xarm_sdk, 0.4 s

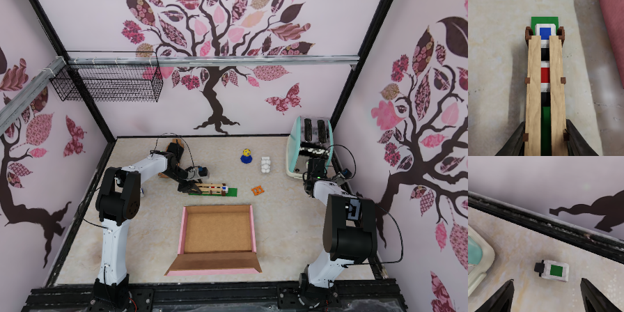R 344 -469 80, 29 -69 -67, -93 -38 -1, 70. L 415 75 28, -5 -64 -76, -100 7 0, 39. Camera -143 -54 879, 65 -2 -76, -3 -100 0
right.set_servo_cartesian([344.3, -469.5, 79.8, -179.5, -48.3, -68.2])
right.set_gripper_position(634)
left.set_servo_cartesian([414.8, 75.2, 28.0, -180.0, -40.1, -94.0])
left.set_gripper_position(354)

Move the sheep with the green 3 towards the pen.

right.set_servo_cartesian([347.1, -484.3, 55.9, -179.7, -47.9, -80.7])
right.set_gripper_position(635)
left.set_servo_cartesian([414.6, 75.0, 28.1, -180.0, -40.1, -94.0])
left.set_gripper_position(183)
